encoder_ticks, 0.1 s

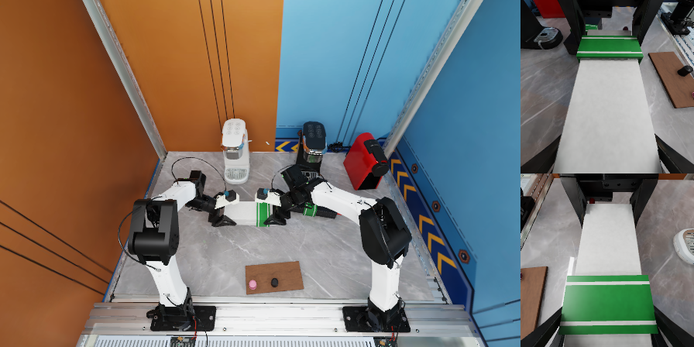R joints 34 114 85 -32 -36 -47, 334 39 105, 0 70 -71, 100 1 1, 87. L joints -2 107 70 -50 52 87, 336 166 88, 0 -78 -62, -100 0 0, 81. Camera -123 59 877, 64 1 -76, 1 -100 0
2436,3343,3015,1688,1644,1513,87,2030,3267,2848,1479,2636,3041,81

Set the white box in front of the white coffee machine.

2461,3366,3051,1694,1666,1550,46,2030,3267,2848,1479,2637,3040,41
